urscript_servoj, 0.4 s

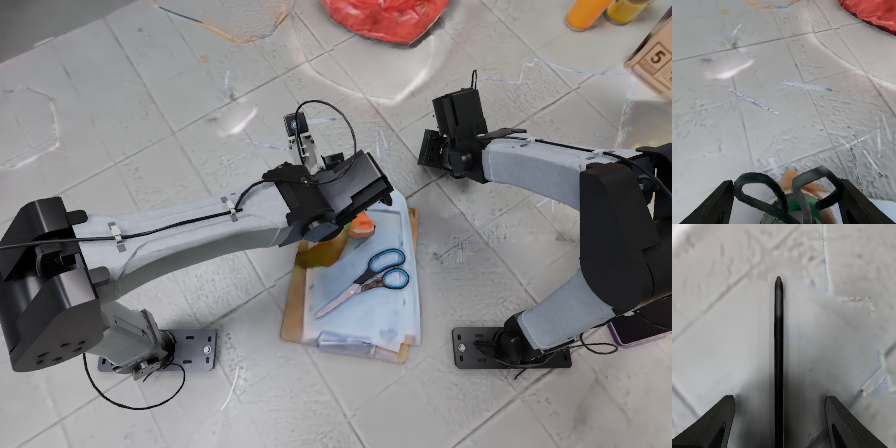R joints 18 102 52 -11 16 27, 386 -231 17, 52 -11 -85, -22 -98 0, 67. L joints -60 101 72 -42 -47 -68, 292 46 127, 74 18 -65, 26 -96 3, 74. Camera -3 -5 705, 32 0 -95, -1 -100 0
servoj([0.3175, 1.7793, 0.9021, -0.1910, 0.2755, 0.4644]) # right
rq_move(68) # right
servoj([-1.0534, 1.7708, 1.2534, -0.7357, -0.8159, -1.1926]) # left
rq_move(51) # left

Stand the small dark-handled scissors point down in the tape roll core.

servoj([0.3163, 1.7822, 0.8867, -0.1819, 0.2651, 0.4529]) # right
servoj([-1.0543, 1.8094, 1.2535, -0.7350, -0.8132, -1.1925]) # left
rq_move(62) # left
